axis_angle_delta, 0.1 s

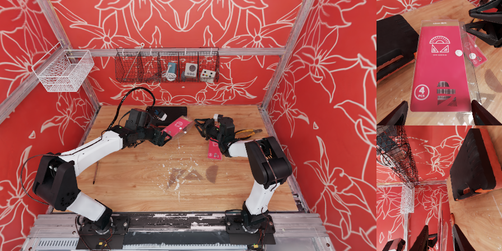R 421 -97 178, 68 72 -14, -9 -10 -99, 32. L 346 67 181, 50 -57 -65, -65 -74 15, 80. Camera -197 -51 848, 67 0 -74, -1 -100 0

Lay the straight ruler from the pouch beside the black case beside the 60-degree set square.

right position: -0.3 0.2 -0.3; rotation: 0.03 0.71 0.70 1.4; gripper: 2.6
left gripper: 3.9
